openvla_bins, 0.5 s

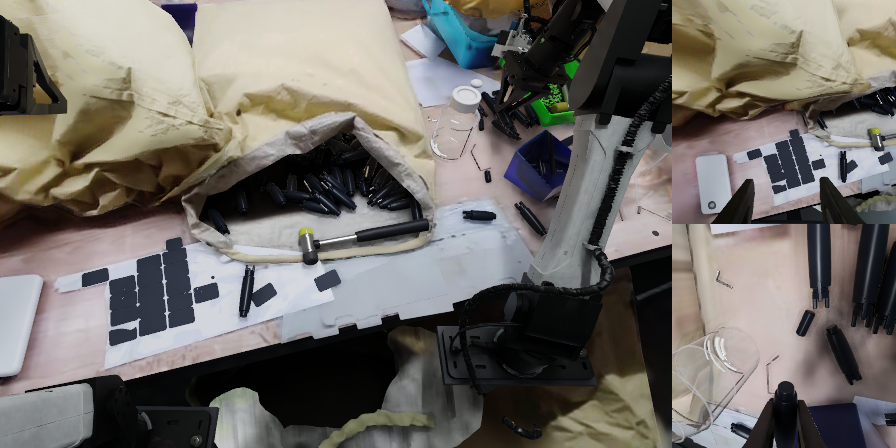R 315 -219 704, -29 54 79, 94 0 34, 16. L -299 -119 369, 0 6 100, 100 -3 1, 46. Camera 553, 1 -55 -84

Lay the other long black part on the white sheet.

121 120 76 157 118 132 0 149 139 132 129 142 116 123
